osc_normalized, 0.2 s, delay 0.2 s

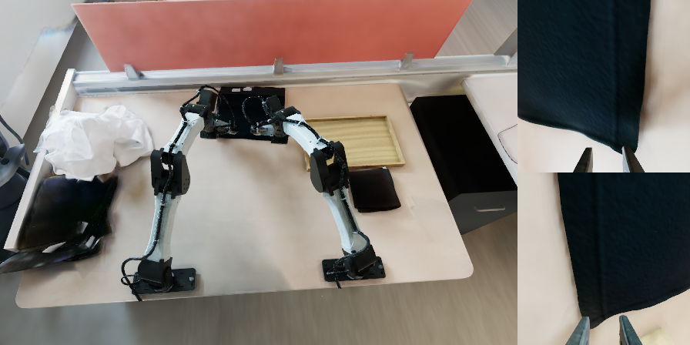R 543 -117 30, 39 -7 -92, 91 -13 40, 23. L 582 158 32, 39 -6 -92, -91 14 -40, 23. Camera -117 10 956, 47 -3 -88, -6 -100 0

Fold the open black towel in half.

[0.012, 0.000, 0.063, 0.061, -0.004, -0.160, 0.49, -0.053, 0.039, 0.149, -0.065, -0.020, 0.140, 0.40]
